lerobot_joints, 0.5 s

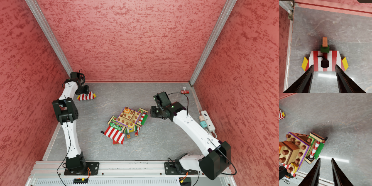R joints 29 76 70 -54 -1 30, 284 -142 190, 43 25 -87, 6 -97 -25, 27. L joints 12 142 129 -53 1 5, 563 424 60, 40 6 -92, 13 -99 -1, 53. Camera -122 -36 893, 63 -1 -77, -1 -100 1
{"right_j1.pos": 29.1, "right_j2.pos": 75.9, "right_j3.pos": 69.7, "right_j4.pos": -53.8, "right_j5.pos": -0.5, "right_j6.pos": 29.9, "right_grip.pos": 29, "left_j1.pos": 12.2, "left_j2.pos": 141.7, "left_j3.pos": 128.7, "left_j4.pos": -53.5, "left_j5.pos": 1.4, "left_j6.pos": 4.5, "left_grip.pos": 58}

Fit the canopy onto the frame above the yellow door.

{"right_j1.pos": 29.1, "right_j2.pos": 75.9, "right_j3.pos": 69.7, "right_j4.pos": -53.8, "right_j5.pos": -0.5, "right_j6.pos": 29.9, "right_grip.pos": 30, "left_j1.pos": 11.8, "left_j2.pos": 144.2, "left_j3.pos": 128.7, "left_j4.pos": -51.6, "left_j5.pos": 1.6, "left_j6.pos": 3.9, "left_grip.pos": 58}
